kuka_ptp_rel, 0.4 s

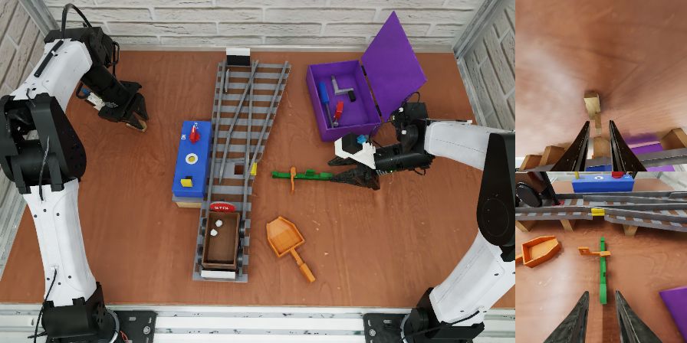R joints 0 110 61 -38 -57 -87, 326 -166 47, 4 83 -55, 100 -4 0, 36. L joints 5 143 128 -77 16 -63, 471 299 28, -3 -29 -96, 94 -35 8, 25. Camera -6 6 716, 44 0 -90, 1 -100 0

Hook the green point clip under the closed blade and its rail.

R: PTP_REL {A1 0.47, A2 1.71, A3 -1.10, A4 3.45, A5 0.03, A6 0.86}
R: GRIP(36.4)
L: PTP_REL {A1 0.00, A2 0.00, A3 0.02, A4 -0.27, A5 0.00, A6 0.00}
L: GRIP(26.1)
